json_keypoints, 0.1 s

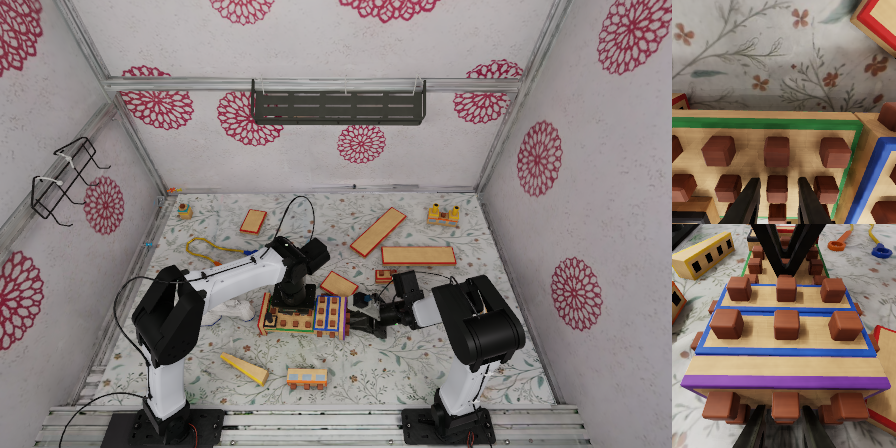R 245 -94 24, 6 89 -46, 100 -6 1, 27. L 255 47 61, -1 1 -100, -6 -100 0, 28. Camera -130 -65 890, 63 1 -77, 0 -100 -1
{"right": {"points": [238.4, -200.0, 79.0, 221.8, -92.3, 23.5, 268.8, -95.1, 24.2]}, "left": {"points": [256.9, 46.3, 180.7, 253.9, 23.1, 60.6, 256.9, 70.8, 60.8]}}

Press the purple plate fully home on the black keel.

{"right": {"points": [238.3, -201.9, 79.8, 221.6, -93.8, 25.1, 268.4, -96.7, 25.3]}, "left": {"points": [254.4, 47.1, 168.8, 250.3, 26.2, 48.4, 253.2, 73.6, 49.4]}}
